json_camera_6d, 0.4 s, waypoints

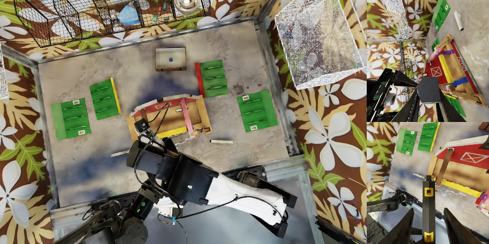R -100 94 564, -45 -4 89, 79 -49 37, 54. L -65 164 579, 50 -75 43, -17 39 90, 27. Camera 867, 0 -8 -100
{"right": {"position": [-0.100, 0.094, 0.564], "rotation": [-0.426, -0.868, -0.253, 0.786, -0.494, 0.372], "gripper": 0.054}, "left": {"position": [-0.065, 0.164, 0.579], "rotation": [0.848, 0.526, -0.067, -0.173, 0.394, 0.902], "gripper": 0.027}}

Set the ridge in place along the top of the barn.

{"right": {"position": [-0.116, 0.092, 0.594], "rotation": [-0.428, -0.869, -0.248, 0.786, -0.494, 0.372], "gripper": 0.054}, "left": {"position": [-0.065, 0.164, 0.580], "rotation": [0.848, 0.527, -0.066, -0.177, 0.398, 0.900], "gripper": 0.000}}
